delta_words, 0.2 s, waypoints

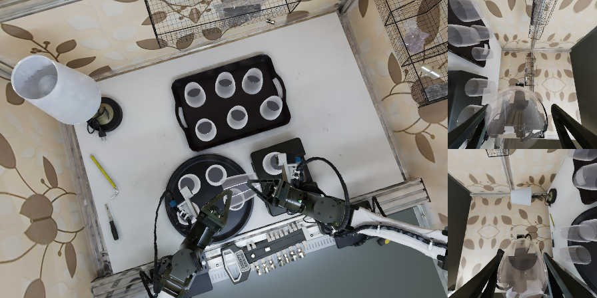R 70 697 -12, -94 -1 35, -1 100 -2, 64. L 6 688 -39, 55 2 83, 1 -100 1, 94. Camera 974, 0 99 11, 100 0 0

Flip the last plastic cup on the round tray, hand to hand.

R right 4 near 5 tipaway 6 ccw 2 tipright 6 close 41 L left 25 down 5 near 31 tipnear 1 cw 1 tipleft 1 open 1
